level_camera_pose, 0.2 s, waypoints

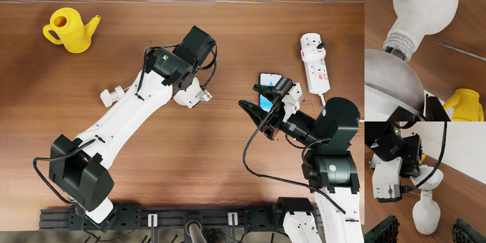R 162 634 256, -74 22 63, 65 0 76, 43. L -23 719 367, -10 86 51, -76 26 -59, 6. Camera 929, 0 95 30, 100 0 0
R540659314426522563565500576043 L494680342490586551424526441006

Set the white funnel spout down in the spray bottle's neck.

R540659314426522563565500576044 L494681341490585551424526441000
